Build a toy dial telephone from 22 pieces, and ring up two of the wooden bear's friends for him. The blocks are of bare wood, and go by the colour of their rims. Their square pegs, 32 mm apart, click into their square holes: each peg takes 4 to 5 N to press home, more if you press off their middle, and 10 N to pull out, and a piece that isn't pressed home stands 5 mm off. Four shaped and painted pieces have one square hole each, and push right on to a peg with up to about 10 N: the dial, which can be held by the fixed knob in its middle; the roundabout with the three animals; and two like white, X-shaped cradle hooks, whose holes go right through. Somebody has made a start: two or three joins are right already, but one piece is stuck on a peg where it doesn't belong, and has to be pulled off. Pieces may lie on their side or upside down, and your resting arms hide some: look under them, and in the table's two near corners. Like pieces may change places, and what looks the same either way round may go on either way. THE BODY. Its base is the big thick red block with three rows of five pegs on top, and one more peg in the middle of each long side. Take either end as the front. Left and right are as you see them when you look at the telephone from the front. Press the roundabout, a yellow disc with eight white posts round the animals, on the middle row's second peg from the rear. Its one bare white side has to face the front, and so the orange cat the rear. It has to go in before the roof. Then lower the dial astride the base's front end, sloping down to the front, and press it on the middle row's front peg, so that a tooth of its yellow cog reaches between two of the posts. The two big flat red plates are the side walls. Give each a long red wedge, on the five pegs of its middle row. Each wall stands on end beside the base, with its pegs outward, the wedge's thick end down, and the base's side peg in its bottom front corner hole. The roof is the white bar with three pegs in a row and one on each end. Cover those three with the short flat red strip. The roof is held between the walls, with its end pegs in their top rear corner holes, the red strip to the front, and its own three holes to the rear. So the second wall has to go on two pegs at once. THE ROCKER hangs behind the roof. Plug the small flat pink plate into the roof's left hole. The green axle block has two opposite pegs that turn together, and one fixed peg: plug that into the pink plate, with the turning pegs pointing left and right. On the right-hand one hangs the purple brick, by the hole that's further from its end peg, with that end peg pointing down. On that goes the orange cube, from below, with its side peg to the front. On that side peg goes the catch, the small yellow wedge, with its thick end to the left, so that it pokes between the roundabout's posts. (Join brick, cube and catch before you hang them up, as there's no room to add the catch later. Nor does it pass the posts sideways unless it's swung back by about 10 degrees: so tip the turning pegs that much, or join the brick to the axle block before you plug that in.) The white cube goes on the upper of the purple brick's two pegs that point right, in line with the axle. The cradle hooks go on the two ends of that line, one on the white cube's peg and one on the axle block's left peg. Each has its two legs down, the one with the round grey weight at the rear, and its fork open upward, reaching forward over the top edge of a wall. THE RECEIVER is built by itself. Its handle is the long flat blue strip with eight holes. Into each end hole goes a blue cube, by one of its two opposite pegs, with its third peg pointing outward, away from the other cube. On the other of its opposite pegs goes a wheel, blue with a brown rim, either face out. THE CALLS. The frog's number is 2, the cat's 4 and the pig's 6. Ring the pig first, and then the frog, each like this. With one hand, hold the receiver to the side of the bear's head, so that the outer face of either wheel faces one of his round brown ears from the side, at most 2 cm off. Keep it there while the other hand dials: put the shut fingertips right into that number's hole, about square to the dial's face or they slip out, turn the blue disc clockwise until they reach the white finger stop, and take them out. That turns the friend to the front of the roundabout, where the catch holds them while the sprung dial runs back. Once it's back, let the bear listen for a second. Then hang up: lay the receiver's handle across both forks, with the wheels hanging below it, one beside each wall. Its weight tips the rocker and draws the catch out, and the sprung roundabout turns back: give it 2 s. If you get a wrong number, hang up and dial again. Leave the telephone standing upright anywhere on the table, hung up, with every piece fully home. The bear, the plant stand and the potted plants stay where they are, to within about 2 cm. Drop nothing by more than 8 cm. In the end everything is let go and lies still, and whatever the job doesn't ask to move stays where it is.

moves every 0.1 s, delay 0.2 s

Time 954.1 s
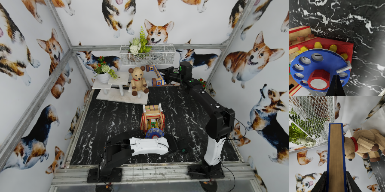C549 R528632420422515561501597477031 L529705325492587548507549413000

L504489497501500497500
L504489497501500497500
L504489498501500497500
L502492500
L500496501
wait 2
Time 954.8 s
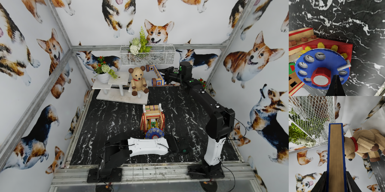C549 R528632420422515561501597477031 L531702324495587549508549413000

hold
hold
hold
hold
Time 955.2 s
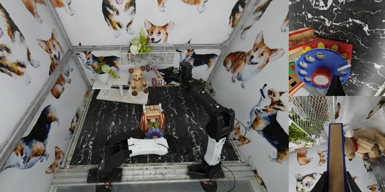C549 R528632420422515561501597477031 L531702324495587549508549413000

hold
hold
hold
hold
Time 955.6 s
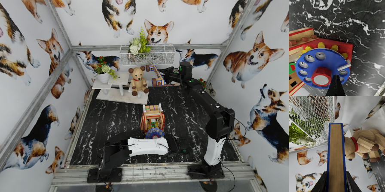C549 R528632420422515561501597477031 L531702324495587549508549413000

hold
hold
hold
hold
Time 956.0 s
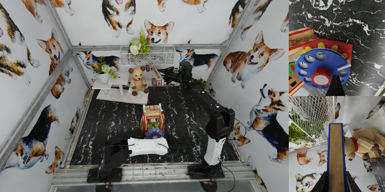C549 R528632420422515561501597477031 L531702324495587549508549413000

hold
hold
hold
hold
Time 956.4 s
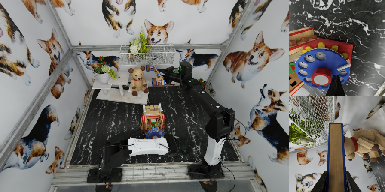C549 R528632420422515561501597477031 L531702324495587549508549413000

R507500501 L500497498
R514500502 L500493495
R523498502501499499490 L501485492
R529495500503498497490 L503478488
R521487489507494492490 L505473492
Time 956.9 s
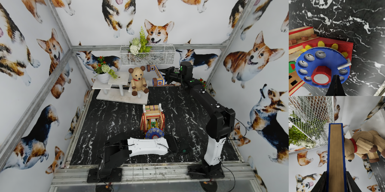C549 R531632421423516562501597476031 L530702323493587549508549413000

R510481479510491486490 L503472496
R500473469513487483490 L500479501
R498465464516485481490 L499484501
R498464459518484480490 L499491501
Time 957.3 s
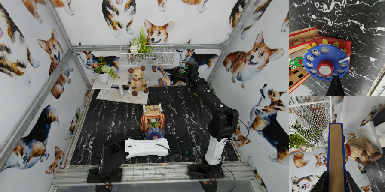C549 R539634422424520562507597477031 L531696321495587549508550414000

R498469455517483479490 L501494500
R498475453516483479490 L502496501
R498479451515482479490 L503496501
R498484450515481480490 L504496501
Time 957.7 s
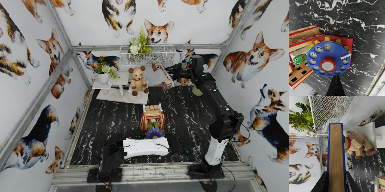C549 R539624414421525556527596494031 L530693321494587549508550413000

R497486448514480481490 L504496500
R495490448514479481490 L504496501
R494492449515478482490 L504496501
R493497452515478483490 L503497500
